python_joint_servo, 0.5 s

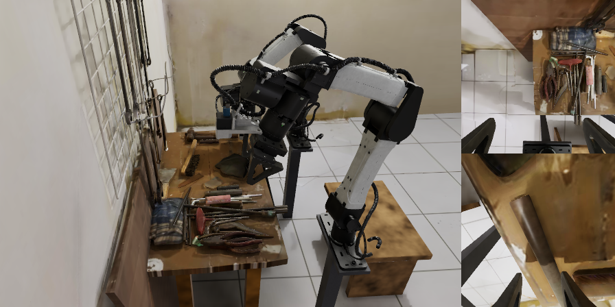R joints 9 83 44 -53 -1 -67, 206 -243 29, -3 1 -100, 97 -23 -3, 42. L joints 12 76 97 -84 6 11, 269 323 297, 45 1 -89, 1 -100 0, 94. Camera 348 930 737, -5 -83 -56, -100 6 0
right.servo_j([0.166, 1.442, 0.774, -0.930, -0.014, -1.168])
right.gripper.move(0.042)
left.servo_j([0.217, 1.333, 1.695, -1.473, 0.096, 0.184])
left.gripper.move(0.094)

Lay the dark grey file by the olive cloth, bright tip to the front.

right.servo_j([0.178, 1.468, 0.718, -0.829, 0.000, -1.511])
right.gripper.move(0.043)
